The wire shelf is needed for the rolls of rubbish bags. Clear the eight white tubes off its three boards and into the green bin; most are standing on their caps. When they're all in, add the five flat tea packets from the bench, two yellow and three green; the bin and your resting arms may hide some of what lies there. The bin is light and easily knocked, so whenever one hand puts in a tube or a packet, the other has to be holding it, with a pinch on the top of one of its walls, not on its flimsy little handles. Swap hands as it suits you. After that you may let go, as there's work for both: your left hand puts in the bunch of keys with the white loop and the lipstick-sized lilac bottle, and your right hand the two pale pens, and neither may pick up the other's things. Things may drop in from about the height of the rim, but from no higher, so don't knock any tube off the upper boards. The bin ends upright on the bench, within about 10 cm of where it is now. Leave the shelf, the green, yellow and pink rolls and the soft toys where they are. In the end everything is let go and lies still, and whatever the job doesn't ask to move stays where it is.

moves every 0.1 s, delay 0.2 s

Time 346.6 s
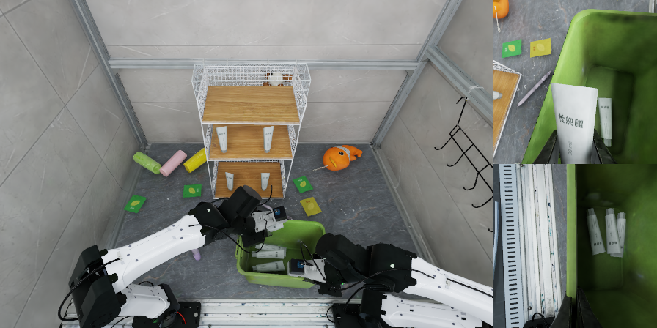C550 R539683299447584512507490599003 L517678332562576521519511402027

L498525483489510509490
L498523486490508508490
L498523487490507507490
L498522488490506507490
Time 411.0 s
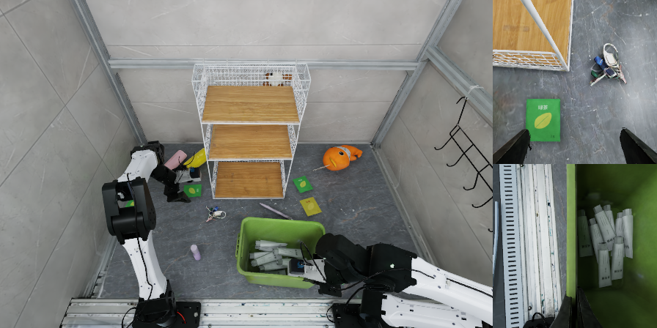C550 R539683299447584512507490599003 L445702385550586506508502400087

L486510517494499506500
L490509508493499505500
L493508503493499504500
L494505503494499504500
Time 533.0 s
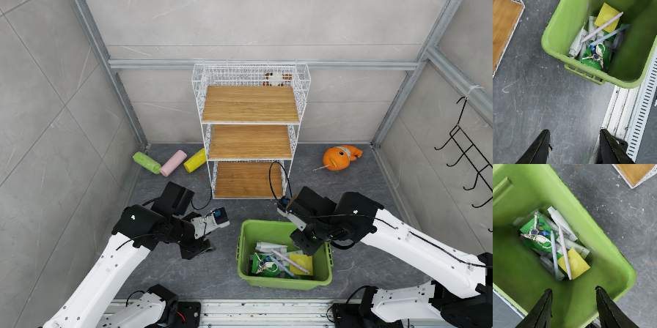C550 R537667322481594529570493571043 L475670320550585517536497407047

done
